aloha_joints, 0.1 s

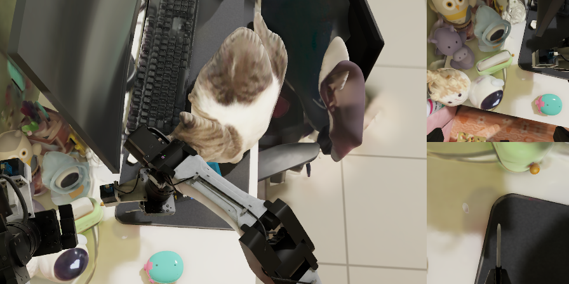R joints 38 134 116 -60 -19 -51, 365 124 63, -5 38 -92, 100 2 -4, 5. L joints 14 76 97 -83 7 11, 275 278 307, 48 -1 -88, 2 -100 2, 95. Camera -2 30 1101, 43 -7 -90, -15 -99 0
[0.247, 1.330, 1.690, -1.445, 0.127, 0.187, 1.00, 0.660, 2.339, 2.026, -1.042, -0.334, -0.896, 0.06]

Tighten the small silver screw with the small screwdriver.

[0.247, 1.330, 1.690, -1.445, 0.127, 0.187, 1.00, 0.668, 2.222, 1.961, -1.103, -0.360, -0.645, 0.00]
